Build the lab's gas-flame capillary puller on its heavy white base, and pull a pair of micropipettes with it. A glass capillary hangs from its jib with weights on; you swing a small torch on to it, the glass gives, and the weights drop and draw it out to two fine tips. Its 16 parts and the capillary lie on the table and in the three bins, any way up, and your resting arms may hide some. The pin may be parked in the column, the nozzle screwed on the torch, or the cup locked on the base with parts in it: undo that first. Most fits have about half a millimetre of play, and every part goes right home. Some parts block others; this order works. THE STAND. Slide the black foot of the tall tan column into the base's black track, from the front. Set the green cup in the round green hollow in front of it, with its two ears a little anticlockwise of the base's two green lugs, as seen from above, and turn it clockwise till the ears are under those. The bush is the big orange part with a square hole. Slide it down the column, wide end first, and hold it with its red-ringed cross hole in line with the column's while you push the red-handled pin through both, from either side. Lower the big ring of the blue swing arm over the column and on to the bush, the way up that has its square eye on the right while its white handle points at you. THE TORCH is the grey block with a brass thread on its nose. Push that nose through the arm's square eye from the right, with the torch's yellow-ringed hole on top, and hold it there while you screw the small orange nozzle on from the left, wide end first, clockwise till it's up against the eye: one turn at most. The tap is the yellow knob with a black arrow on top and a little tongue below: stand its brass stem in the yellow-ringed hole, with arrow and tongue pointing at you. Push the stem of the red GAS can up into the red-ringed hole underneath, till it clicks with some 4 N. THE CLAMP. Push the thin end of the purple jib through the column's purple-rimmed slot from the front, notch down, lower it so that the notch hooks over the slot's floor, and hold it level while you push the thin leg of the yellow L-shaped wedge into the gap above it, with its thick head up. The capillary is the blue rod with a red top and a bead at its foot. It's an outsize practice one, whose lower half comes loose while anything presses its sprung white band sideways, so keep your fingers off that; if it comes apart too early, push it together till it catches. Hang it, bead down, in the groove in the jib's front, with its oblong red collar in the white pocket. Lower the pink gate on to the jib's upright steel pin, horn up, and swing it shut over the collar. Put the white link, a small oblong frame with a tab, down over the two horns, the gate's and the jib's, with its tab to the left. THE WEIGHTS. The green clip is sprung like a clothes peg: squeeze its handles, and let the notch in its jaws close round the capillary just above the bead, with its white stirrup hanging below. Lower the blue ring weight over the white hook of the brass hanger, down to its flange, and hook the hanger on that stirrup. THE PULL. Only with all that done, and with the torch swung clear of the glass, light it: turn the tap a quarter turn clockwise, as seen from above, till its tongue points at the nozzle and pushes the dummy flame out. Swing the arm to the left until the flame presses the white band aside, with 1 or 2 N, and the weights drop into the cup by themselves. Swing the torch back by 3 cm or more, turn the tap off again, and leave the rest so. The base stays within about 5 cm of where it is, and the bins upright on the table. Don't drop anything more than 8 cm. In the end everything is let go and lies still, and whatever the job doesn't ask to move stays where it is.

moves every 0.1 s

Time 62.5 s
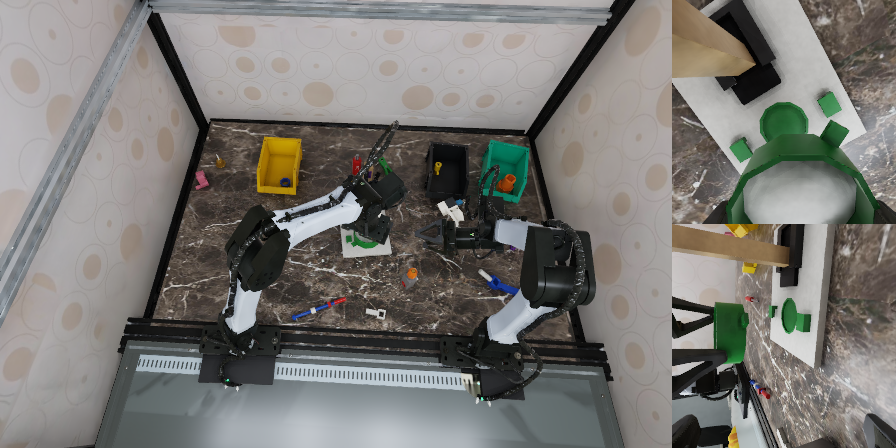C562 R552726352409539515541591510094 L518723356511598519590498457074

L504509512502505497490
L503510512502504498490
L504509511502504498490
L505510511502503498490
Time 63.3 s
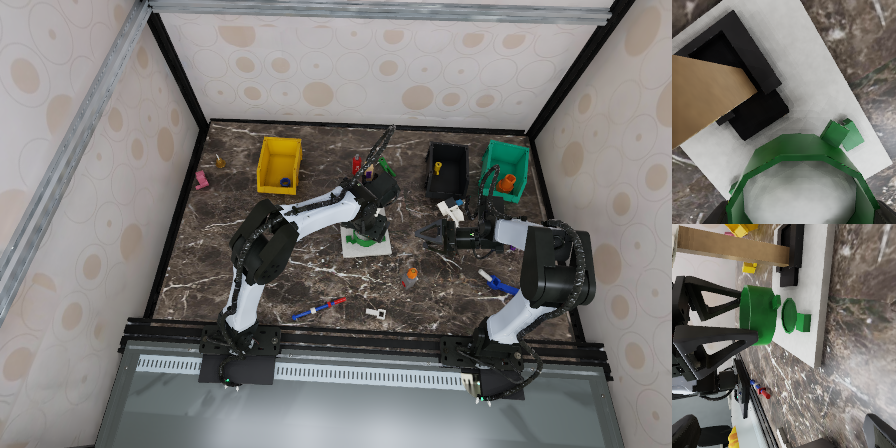C562 R552726352409539515541591510094 L518731361514597519588496453074

L504510503
L503508502
L502507501
L501506500501500500490
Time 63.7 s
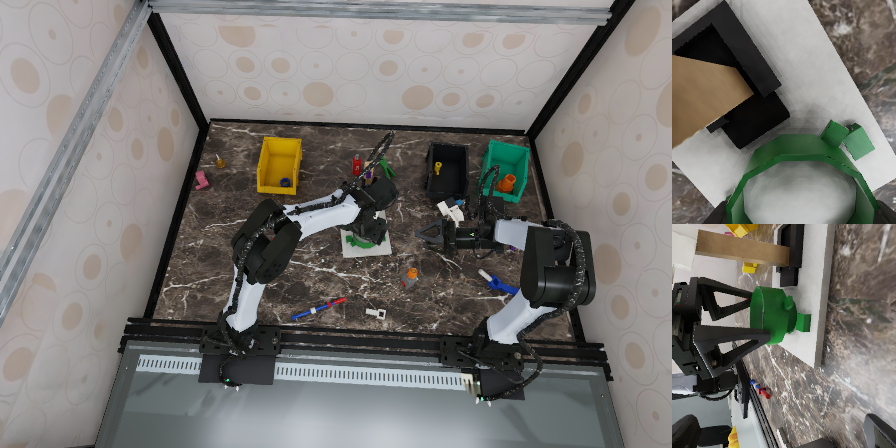C562 R552726352409539515541591510094 L518735360515597519588496453074

L501506500
L501505501
L501503501
hold
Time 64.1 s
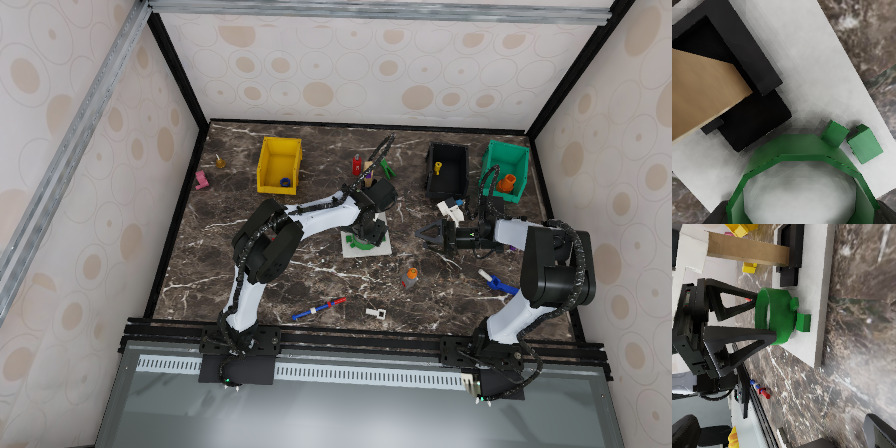C562 R552726352409539515541591510094 L517736360514597519588496453074

L502499501
L502499501
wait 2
L502501500
L503503499
L502504500
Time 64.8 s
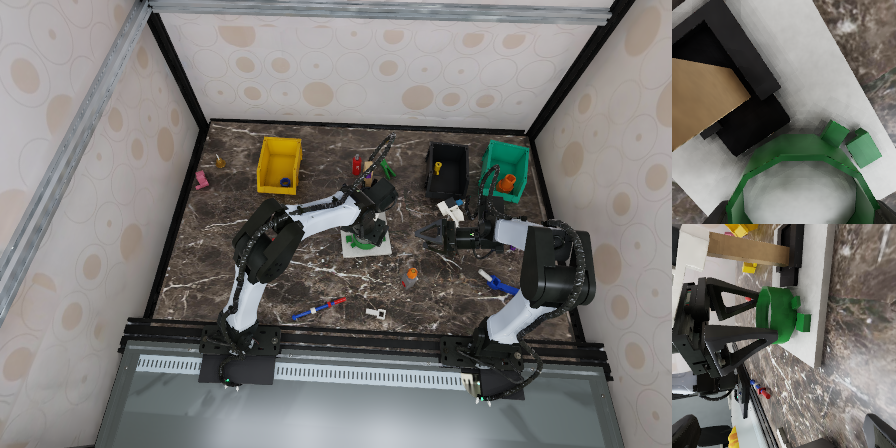C562 R552726352409539515541591510094 L518737361515597519588496453074

L501505500
L500504500
L500504499
L499503500
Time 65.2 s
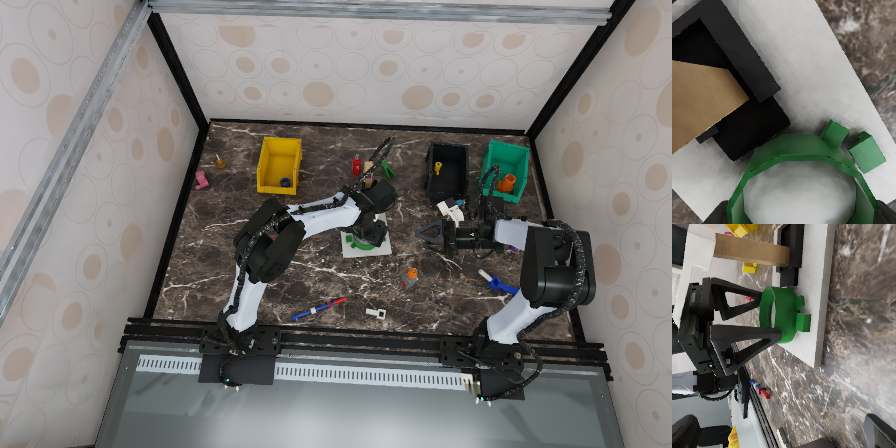C562 R552726352409539515541591510094 L518738361515597519588496453074

L498502501
L498502502
L498502502
L498502502
L498502502
L498502502
L498502502
L499503501
L500503500
L500503499
L501503499
L501503499
L500503499
L500503499
L500503499
L499503500
L499503500
L499503500
L499503500
L499497500
L499492499500500501490
L500492500
L500492500
L500492500
L500492500
L500492500
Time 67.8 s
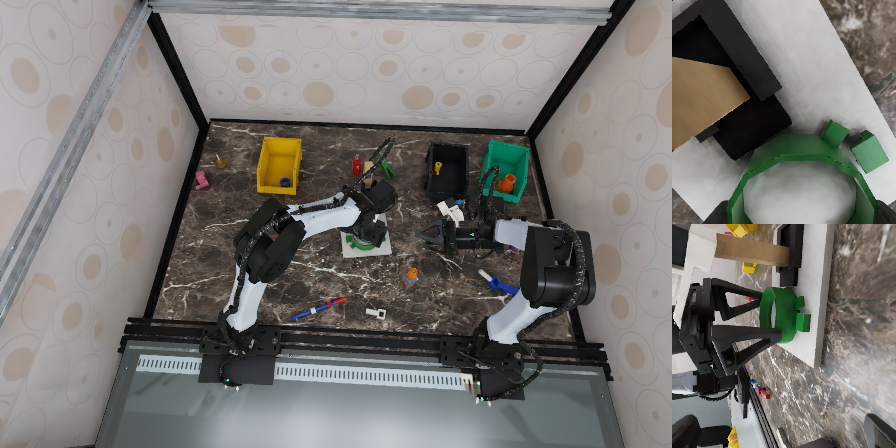C562 R552726352409539515541591510094 L518738361514597519588496453074

L501492501
L502493501
L502495501
L502497501
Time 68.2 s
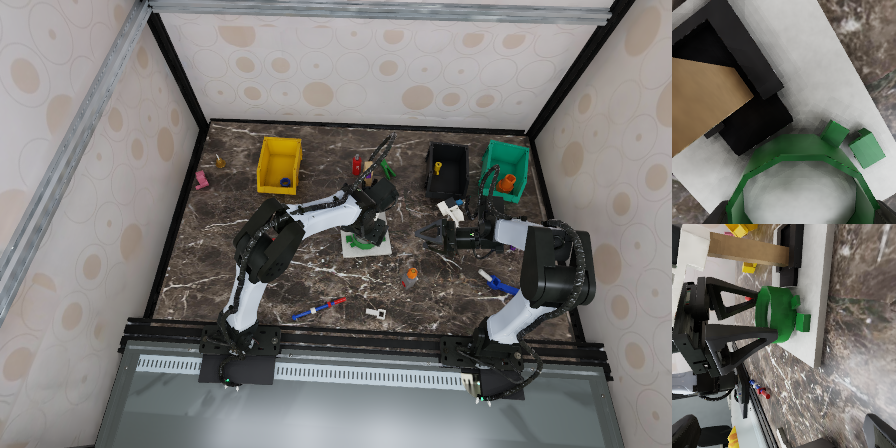C562 R552726352409539515541591510094 L517737361513597519588497453074

L502498500
L502498500
L502498501
L502498501
L501498501
L501498501
L501498501
L501498501
L501498501
L501498501
L501498501
L501498501
L501498501
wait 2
L501502499
L500504498
L500504498
L499505496
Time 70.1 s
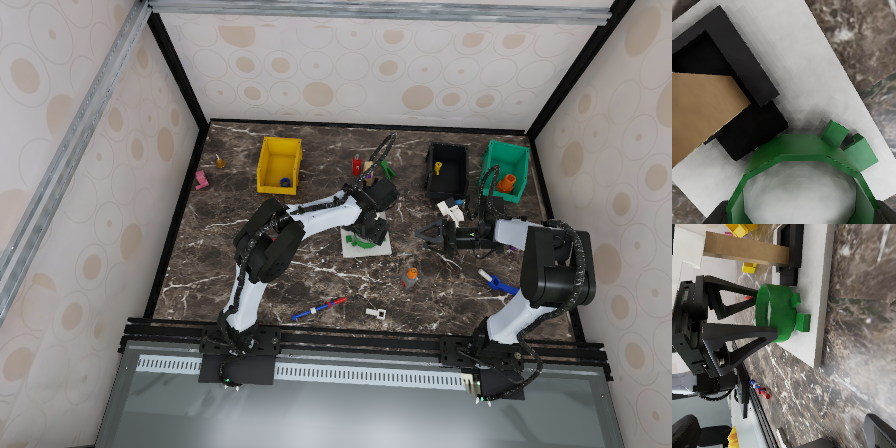C562 R552726352409539515541591510094 L519736361515597520588496453074

L497505495
L497506495
L496506495
L495506495
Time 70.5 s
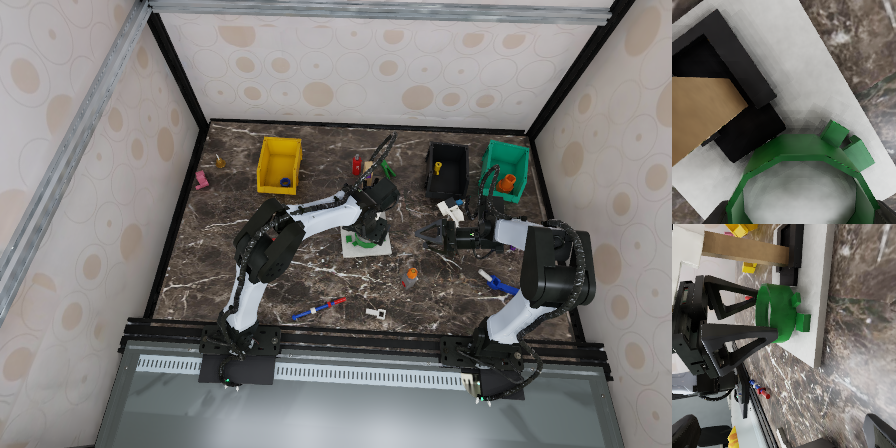C562 R552726352409539515541591510094 L519736361515597520588496453074

L495506495
L496505496
L496504496
L496504496
